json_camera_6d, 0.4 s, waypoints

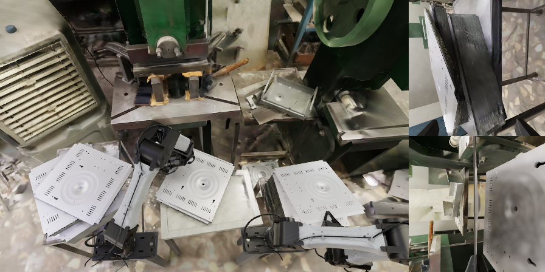R 509 322 950, 24 -62 74, 7 77 63, 2. L -257 135 1020, -90 22 38, 44 46 77, 72. Camera 880, 1 -54 -84
{"right": {"position": [0.509, 0.322, 0.950], "rotation": [0.969, 0.097, -0.225, 0.068, 0.775, 0.628], "gripper": 0.002}, "left": {"position": [-0.257, 0.135, 1.020], "rotation": [0.007, -0.862, 0.507, 0.437, 0.458, 0.774], "gripper": 0.072}}

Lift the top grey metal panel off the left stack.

{"right": {"position": [0.499, 0.312, 0.937], "rotation": [0.973, 0.134, -0.188, 0.046, 0.688, 0.725], "gripper": 0.000}, "left": {"position": [-0.274, 0.151, 1.009], "rotation": [-0.072, -0.843, 0.533, 0.319, 0.486, 0.813], "gripper": 0.072}}
